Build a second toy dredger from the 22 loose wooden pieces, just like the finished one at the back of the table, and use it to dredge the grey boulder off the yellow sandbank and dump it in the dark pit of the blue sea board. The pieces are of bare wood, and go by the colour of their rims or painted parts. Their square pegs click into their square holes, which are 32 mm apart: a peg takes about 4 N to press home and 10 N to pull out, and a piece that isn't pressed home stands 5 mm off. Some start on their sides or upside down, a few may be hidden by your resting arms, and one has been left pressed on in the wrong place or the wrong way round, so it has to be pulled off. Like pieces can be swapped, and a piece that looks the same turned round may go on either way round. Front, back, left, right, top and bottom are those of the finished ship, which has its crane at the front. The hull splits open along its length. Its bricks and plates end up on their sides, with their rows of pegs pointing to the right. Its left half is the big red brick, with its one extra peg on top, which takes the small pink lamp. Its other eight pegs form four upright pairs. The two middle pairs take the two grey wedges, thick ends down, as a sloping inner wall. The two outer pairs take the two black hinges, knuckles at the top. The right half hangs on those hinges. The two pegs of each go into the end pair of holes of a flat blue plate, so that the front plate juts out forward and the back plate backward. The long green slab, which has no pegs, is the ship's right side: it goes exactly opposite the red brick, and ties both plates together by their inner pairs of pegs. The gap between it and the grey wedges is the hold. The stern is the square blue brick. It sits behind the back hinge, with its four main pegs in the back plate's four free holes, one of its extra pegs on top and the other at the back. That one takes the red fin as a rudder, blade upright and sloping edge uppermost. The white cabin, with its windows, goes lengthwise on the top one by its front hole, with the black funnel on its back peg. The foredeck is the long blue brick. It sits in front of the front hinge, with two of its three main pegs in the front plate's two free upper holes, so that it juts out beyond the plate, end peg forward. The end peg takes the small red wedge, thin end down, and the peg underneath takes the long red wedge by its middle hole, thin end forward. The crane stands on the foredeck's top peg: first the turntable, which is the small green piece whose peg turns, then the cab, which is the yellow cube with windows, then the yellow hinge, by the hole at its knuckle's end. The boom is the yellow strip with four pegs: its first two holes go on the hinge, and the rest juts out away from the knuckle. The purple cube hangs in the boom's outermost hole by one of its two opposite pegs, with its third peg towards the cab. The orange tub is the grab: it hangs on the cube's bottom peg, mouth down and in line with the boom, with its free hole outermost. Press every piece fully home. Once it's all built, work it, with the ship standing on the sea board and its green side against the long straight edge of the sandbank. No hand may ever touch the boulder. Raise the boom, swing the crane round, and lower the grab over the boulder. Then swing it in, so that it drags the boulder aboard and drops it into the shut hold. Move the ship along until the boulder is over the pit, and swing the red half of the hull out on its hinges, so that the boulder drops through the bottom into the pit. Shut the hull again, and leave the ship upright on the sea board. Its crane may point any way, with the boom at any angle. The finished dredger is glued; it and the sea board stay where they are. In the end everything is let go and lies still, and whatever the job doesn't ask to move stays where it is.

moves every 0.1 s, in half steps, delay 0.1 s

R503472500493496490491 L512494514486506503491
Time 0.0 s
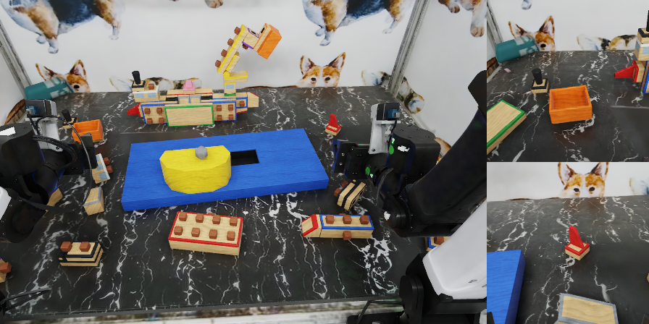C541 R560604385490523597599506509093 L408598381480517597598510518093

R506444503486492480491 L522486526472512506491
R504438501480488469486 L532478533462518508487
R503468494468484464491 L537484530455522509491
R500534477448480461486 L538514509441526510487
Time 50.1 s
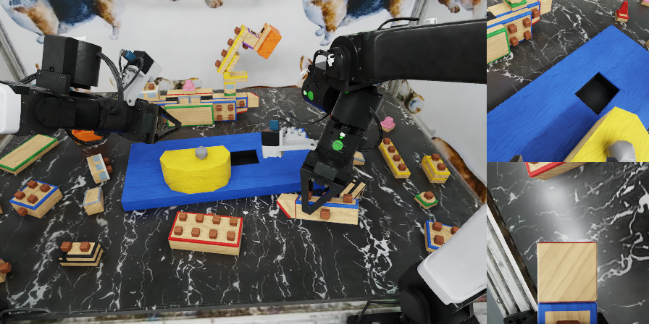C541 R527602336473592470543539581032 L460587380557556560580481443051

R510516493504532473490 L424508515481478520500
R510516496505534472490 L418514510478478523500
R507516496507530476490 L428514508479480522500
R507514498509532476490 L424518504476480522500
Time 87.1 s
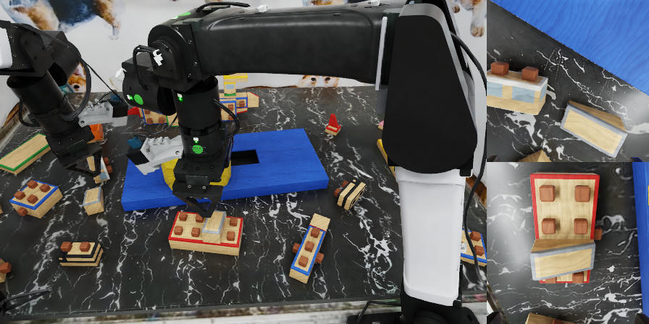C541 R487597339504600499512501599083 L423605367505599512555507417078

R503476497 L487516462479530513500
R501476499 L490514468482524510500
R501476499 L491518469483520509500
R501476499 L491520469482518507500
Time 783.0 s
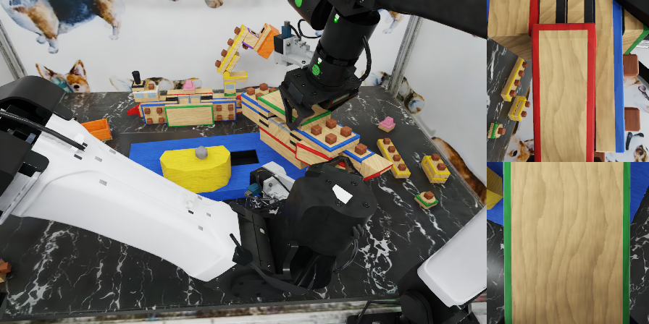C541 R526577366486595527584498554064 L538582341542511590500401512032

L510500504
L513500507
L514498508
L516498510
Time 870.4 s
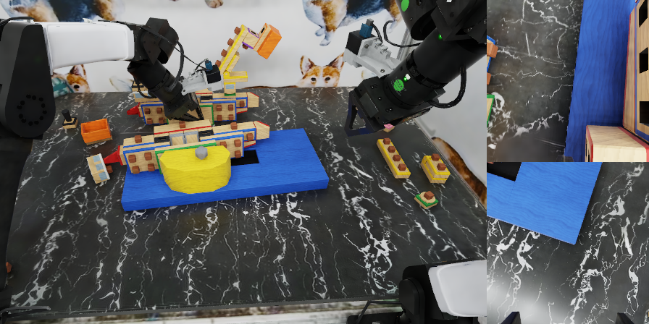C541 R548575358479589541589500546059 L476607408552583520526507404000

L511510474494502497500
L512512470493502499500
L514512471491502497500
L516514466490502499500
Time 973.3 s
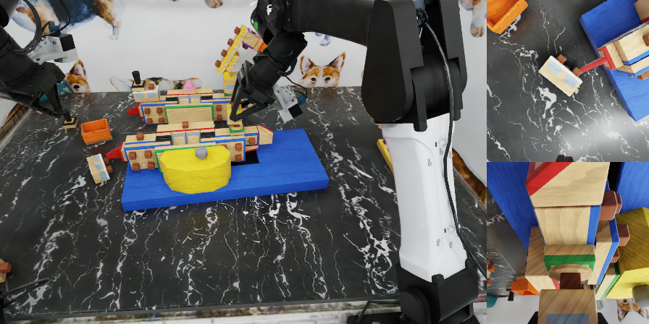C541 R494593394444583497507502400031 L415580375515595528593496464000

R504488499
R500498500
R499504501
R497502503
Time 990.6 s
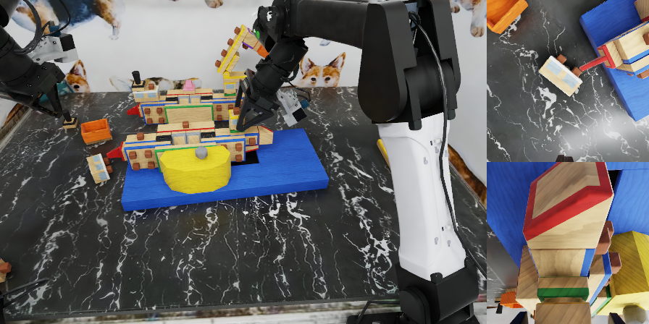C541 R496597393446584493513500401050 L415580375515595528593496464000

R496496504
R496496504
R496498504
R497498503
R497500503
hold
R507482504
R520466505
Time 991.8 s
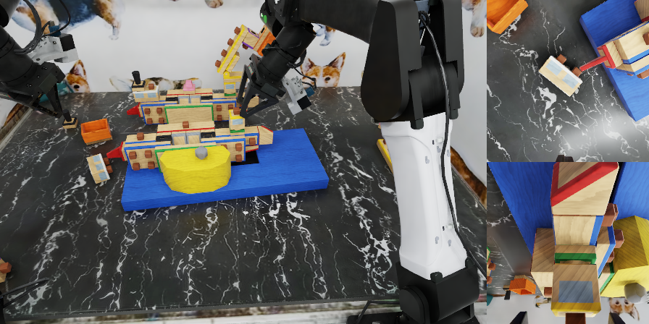C541 R500588396444583497512504401050 L415580375515595528593496464000

R575492514518484493500
R581494517525480491500
R585494518532476490500
R577496513530476490500
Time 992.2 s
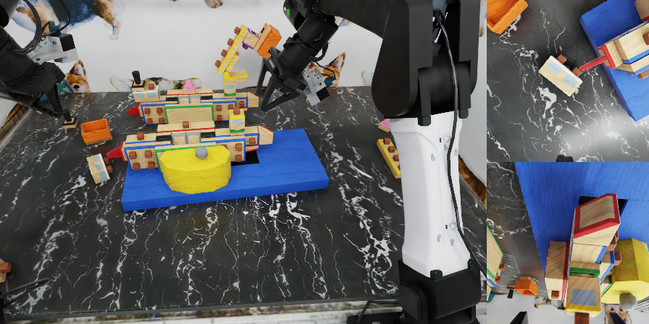C541 R512588400446584500519512403050 L415580375515595528593496464000

R581498517532476487505
R584502520537474485505
R575504514531476485500
R582504516535474484500
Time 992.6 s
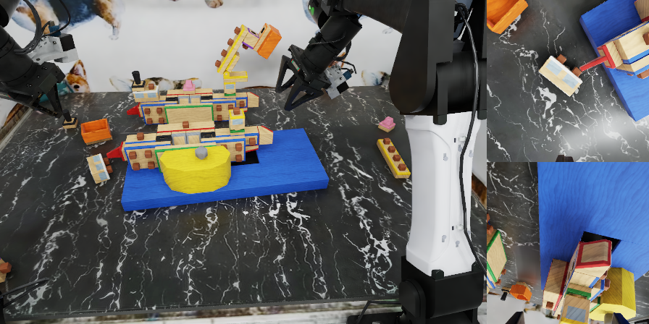C541 R525589402450586507530525408055 L415580375515595528593496464000

R585504515536472482500
R577504513534474482500
R582504513534474480500
R586504511535472478500
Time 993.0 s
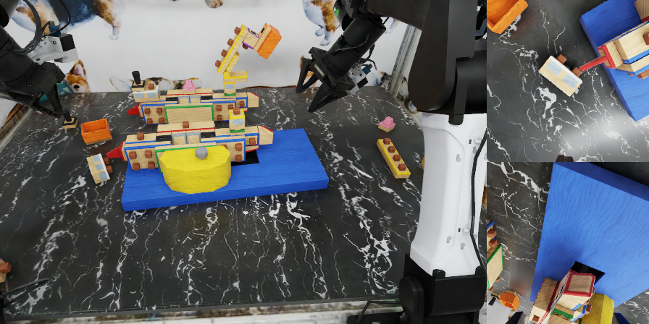C541 R535590404453587512539533414055 L415580375515595528593496464000

R578504509531474480500
R584504506532474478500
R586506506532472475500
R576506501529474475500
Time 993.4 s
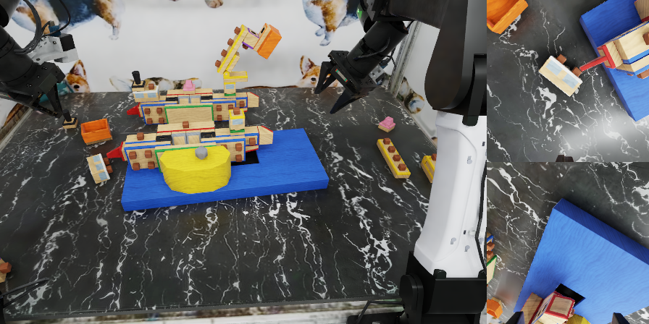C541 R549592404459589519552540424055 L415580375515595528593496464000

R582506501531472474500
R586508497531470471500
R578506497528474474500
R583506494528472471500
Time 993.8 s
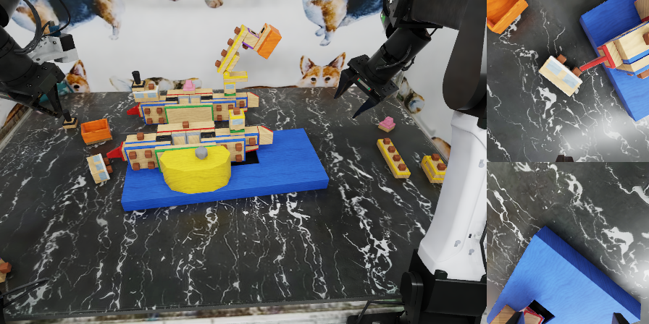C541 R560594403464590524562542434055 L415580375515595528593496464000

R585508493526470470500
R576508493524474473500
R580510489524472470500
R585512484523470467500
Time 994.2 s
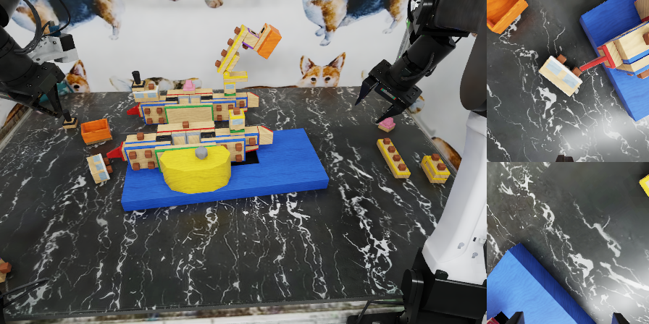C541 R571596401470591528573541445055 L415580375515595528593496464000

R576508485522472468500
R580508483521472467500
R580510480521470464500
R572510480518472467500
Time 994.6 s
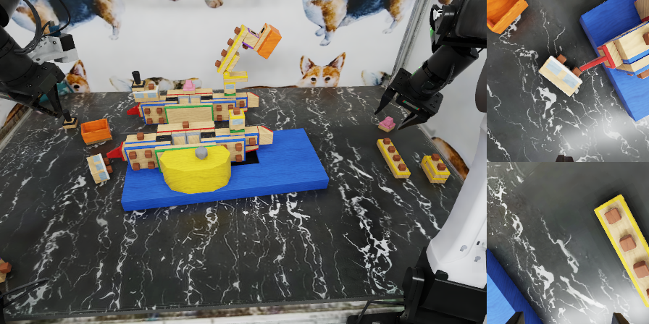C541 R582599397478592532583535457055 L415580375515595528593496464000

R575512475515472464500
R579512473516470463500
R570512473514472466500
R573512470512472464500
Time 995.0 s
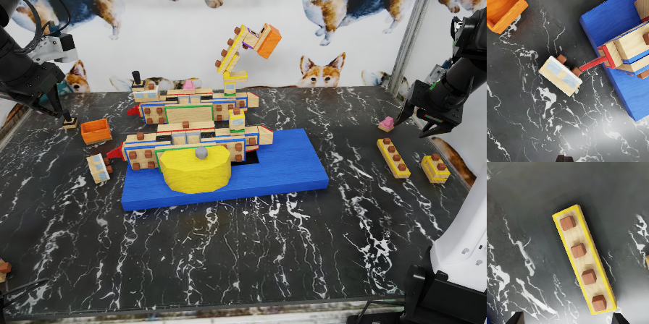C541 R594603391486593534592525470055 L415580375515595528593496464000

R569514472511472463500
R564514468509472464500
R548506479507480473500
R541506487507482476500
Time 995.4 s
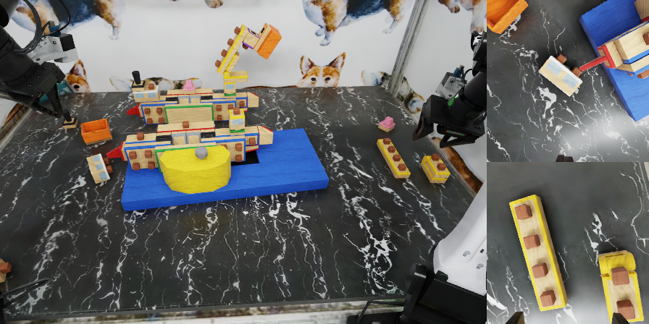C541 R601605386493593535597515479055 L415580375515595528593496464000

R534508488507484479500
R534512482505486480500
R534510482504488482500
R530504490505490483500
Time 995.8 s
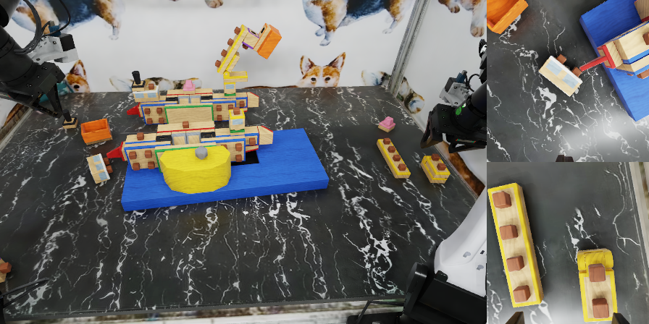C541 R605608383497593535599509486055 L415580375515595528593496464000

R525504491505490483500
R524504490504492484500
R524504490504492484500
R525504488503494486500
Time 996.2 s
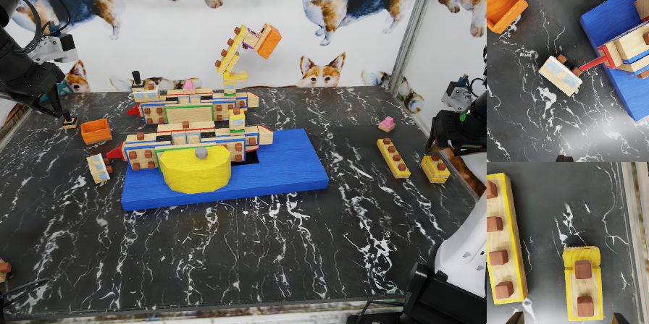C541 R607609382499593536599505490055 L415580375515595528593496464000

R520502491504494487500
R515498495504496490500
R511496497503498491500
R510496498503500491500
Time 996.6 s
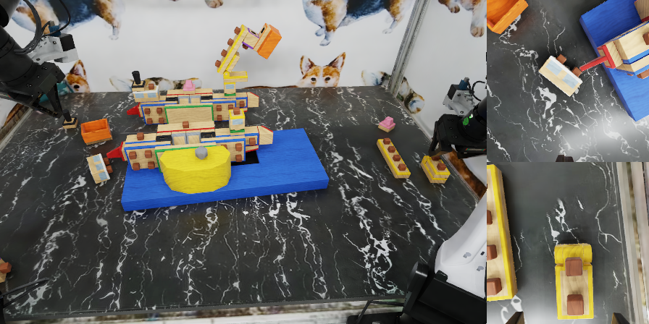C541 R608610381500593536600503492055 L415580375515595528593496464000

R511496497504500493500
R510496498504500493500
R508496497503500494500
R508496497503500494500
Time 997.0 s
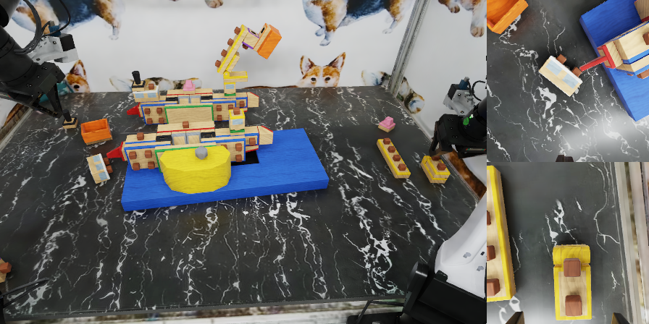C541 R608610382500593537600503492055 L415580375515595528593496464000

R508496497503500494500
R508496497503500494500
R508496497503500494500
R507496496503500494500
R507498496
R506498497
R506500500
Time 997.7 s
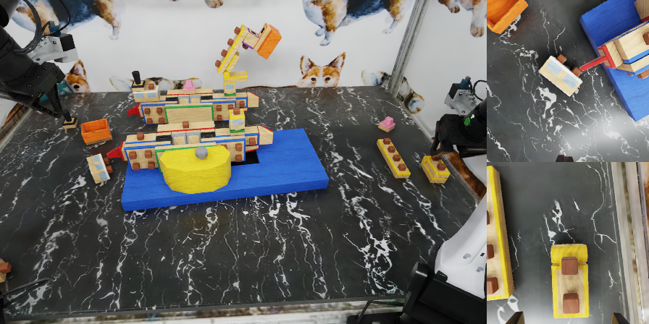C541 R609609381502593537600501492055 L415580375515595528593496464000

R504502499
R504500499
R504500499
R504502499
R504502499
R504502499
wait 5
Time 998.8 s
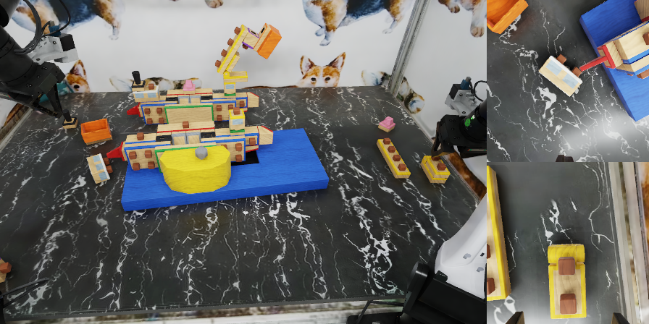C541 R609609381503593537600500492055 L415580375515595528593496464000

hold
hold
R500520511
R500538520500496500500
R500552525
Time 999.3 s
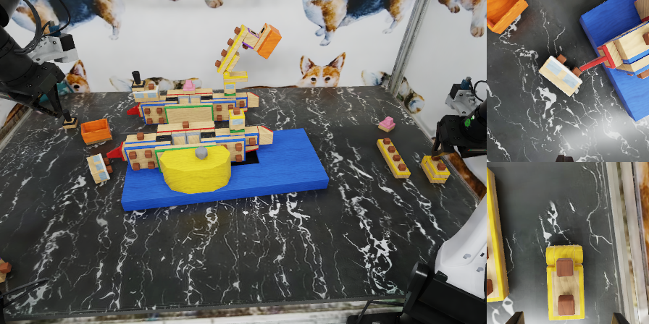C541 R610610382504592539600499492055 L415580375515595528593496464000

R499554524
R498554520
R495546520
R493542519
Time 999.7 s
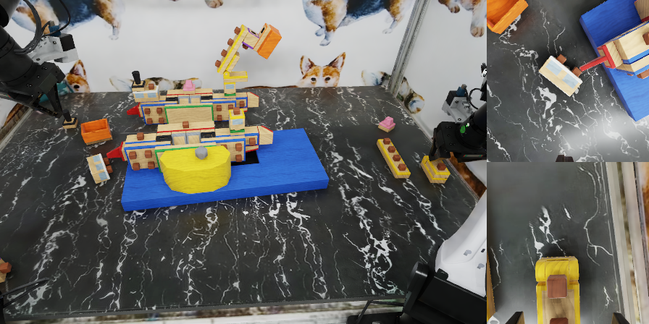C541 R611615384504592539600499493055 L415580375515595528593496464000

R493542516
R493538513
R492538511
R489538512
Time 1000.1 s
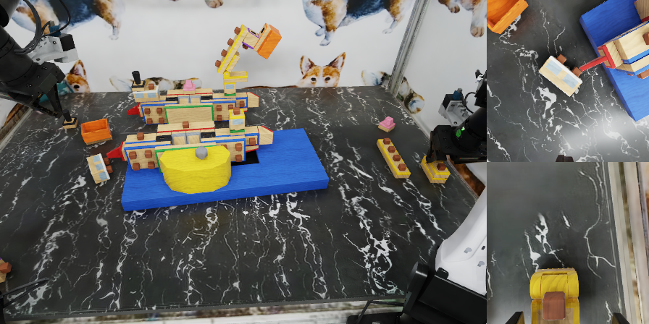C541 R612618386504592540600498493055 L415580375515595528593496464000

R489536509496498504500
R489534509494498503500
R490530507496500504500
R489528506496500504500
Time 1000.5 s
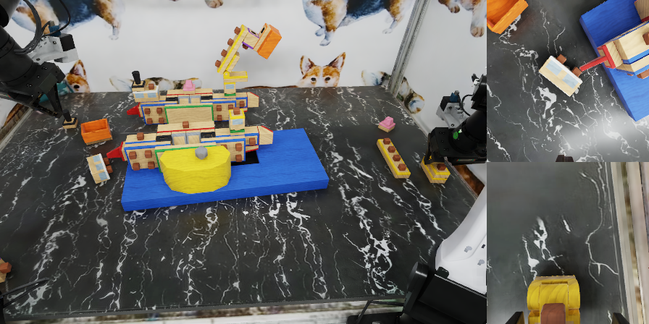C541 R612620387505592540600498494055 L415580375515595528593496464000

R489526503494500506500
R487526502494500506500
R487526502494500506500
R487526502494500506500
R487526502494500506500
R489526500493500504500
R487526502493500504500
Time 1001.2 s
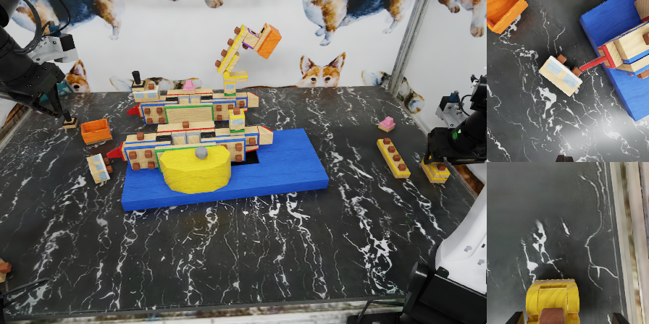C541 R612621387504592540600498494055 L415580375515595528593496464000

R489522500494500506500
R492514500
R494512500
R494512500
R494512500
R494512500
R494512500
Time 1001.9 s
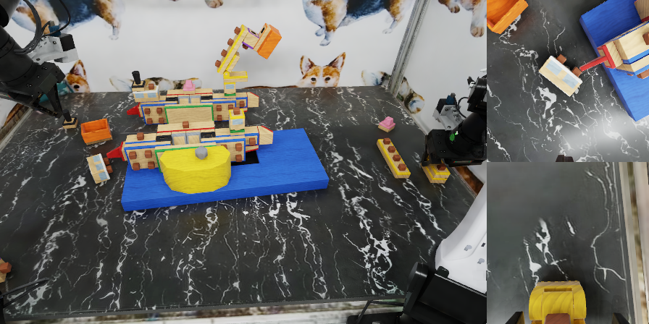C541 R611622387504592539600498494055 L415580375515595528593496464000

R494510500
R496504501
R494500503
R494498503
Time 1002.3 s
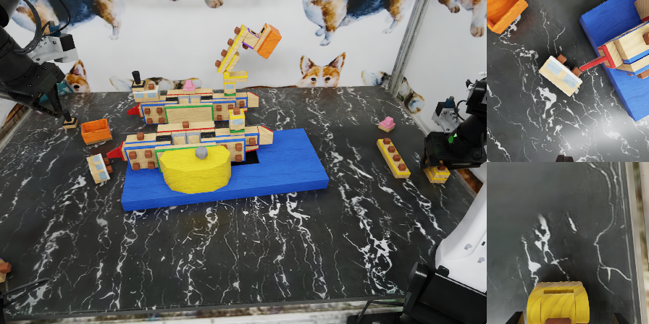C541 R611623387503593537600500494055 L415580375515595528593496464000

R494498503
R494498503
R494498503
R494498503
R496498501
R497498503
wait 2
R499498501500500500460
R500498503500500500460
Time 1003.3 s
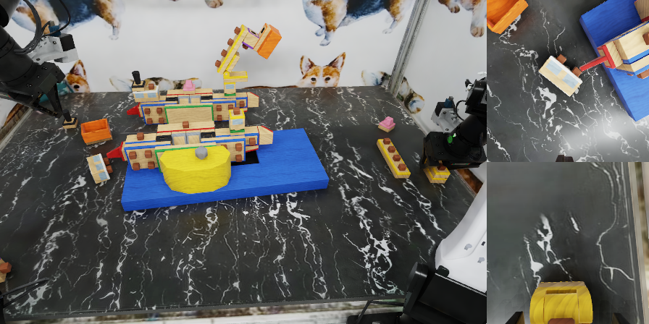C541 R610623387503593537600500494034 L415580375515595528593496464000

R500498503500500500464
R500498503500500500469
R500498503500500500469
R500498503500500500469
